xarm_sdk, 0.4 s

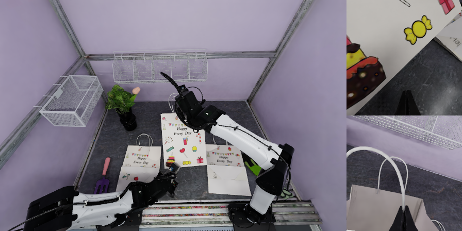R 422 -15 295, 85 4 -53, 20 -95 24, 2. L 159 46 71, 60 -56 -57, -68 -73 1, 0. Camera -50 57 793, 64 -1 -77, -2 -100 0
right.set_servo_cartesian([421.8, -15.1, 295.1, 156.1, -54.4, 31.6])
right.set_gripper_position(22)
left.set_servo_cartesian([158.9, 46.2, 71.3, 179.2, -55.5, -42.1])
left.set_gripper_position(0)

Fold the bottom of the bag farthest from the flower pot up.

right.set_servo_cartesian([423.9, -13.5, 282.2, 156.0, -52.6, 31.2])
right.set_gripper_position(0)
left.set_servo_cartesian([163.2, 47.9, 70.5, 180.7, -55.7, -42.7])
